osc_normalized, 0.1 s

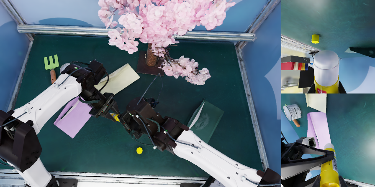R 241 31 170, 33 61 -71, -53 -50 -68, 23. L 257 57 141, -36 -61 -70, 87 -50 -2, 24. Camera 41 -32 843, 42 0 -91, 4 -100 2

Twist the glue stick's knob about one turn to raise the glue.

[0.000, -0.011, -0.005, -0.025, -0.002, -0.002, 0.07, 0.003, 0.002, -0.007, 0.006, 0.000, -0.002, 1.00]
